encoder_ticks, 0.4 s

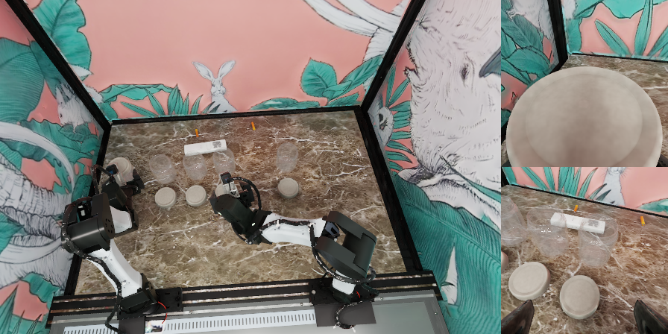R joints 60 100 57 9 37 20, 322 40 142, 85 27 -45, 31 -95 2, 90. L joints 14 115 34 65 1 1, 443 441 64, 92 27 -28, 28 -96 0, 84. Camera -82 -28 992, 49 -1 -87, -6 -100 -2
2728,3184,2698,2155,2468,2271,90,2206,3355,2440,2782,2064,2056,84

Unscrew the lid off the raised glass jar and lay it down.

2728,3184,2698,2155,2468,2271,91,2242,3044,2510,2503,2265,2133,65
